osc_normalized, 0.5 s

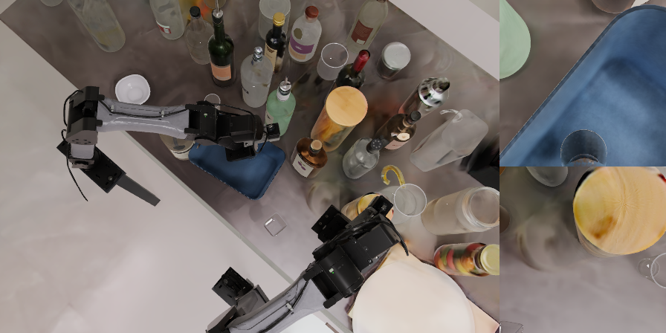R 277 -355 309, 47 0 -88, -1 -100 -1, 92. L 315 -40 135, 32 -29 -90, -65 -76 1, 43. Camera 82 -225 1218, 17 13 -98, 65 -76 1

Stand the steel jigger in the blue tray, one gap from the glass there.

[0.000, 0.000, 0.000, 0.000, 0.000, 0.000, -1.00, -0.003, 0.004, -0.078, 0.001, 0.005, -0.009, 0.17]
